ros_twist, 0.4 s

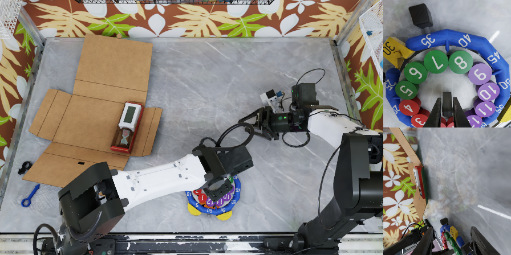R 352 -173 76, 17 83 -53, -11 -52 -85, 47. L 179 -69 46, 8 -12 -99, -82 -57 0, 11. Camera -4 -2 854, 41 -1 -91, -1 -100 0

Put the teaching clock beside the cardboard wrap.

right_twist: {linear: {x: 0.000, y: 0.000, z: 0.000}, angular: {x: 0.00, y: 0.00, z: 0.00}}
right_gripper: {position: 0.048}
left_twist: {linear: {x: 0.049, y: 0.088, z: 0.029}, angular: {x: 0.03, y: 0.04, z: 0.33}}
left_gripper: {position: 0.000}
